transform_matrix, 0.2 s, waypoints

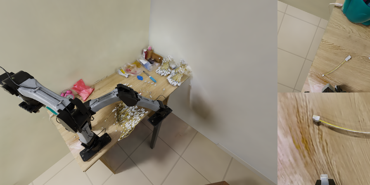R 139 295 32, 6 37 -93, 99 -11 2, 9. L 214 424 296, 27 22 -94, 63 -78 0, 34. Camera -354 126 829, 59 -31 -75, -47 -88 0
right matrix: 0.092 0.994 0.062 0.139 0.923 -0.108 0.370 0.295 0.375 0.023 -0.927 0.032; gripper: 0.009
left matrix: 0.728 0.628 0.274 0.214 0.587 -0.778 0.223 0.424 0.353 -0.001 -0.936 0.296; gripper: 0.034

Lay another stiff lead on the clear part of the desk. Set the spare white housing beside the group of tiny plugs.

right matrix: 0.010 1.000 0.005 0.131 0.895 -0.011 0.446 0.329 0.446 0.000 -0.895 0.031; gripper: 0.003
left matrix: 0.728 0.628 0.275 0.214 0.587 -0.778 0.223 0.424 0.354 -0.001 -0.935 0.296; gripper: 0.033
